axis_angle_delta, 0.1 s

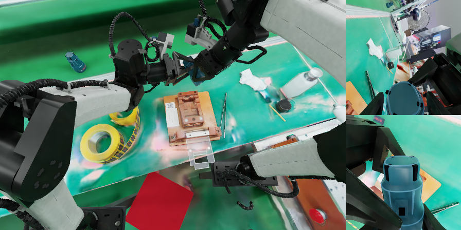R 303 -180 172, 13 37 -92, 43 -86 -28, 45. L 334 -164 175, -4 -100 -6, -33 -4 94, 57. Camera 51 -18 559, 36 -11 -93, -28 -96 1

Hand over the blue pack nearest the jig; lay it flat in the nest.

right position: -0.1 0.0 0.1; rotation: 0.51 0.86 0.00 0.1; gripper: 0.0
left position: 0.0 1.5 0.0; rotation: 0.72 0.63 0.28 0.2; gripper: 5.8
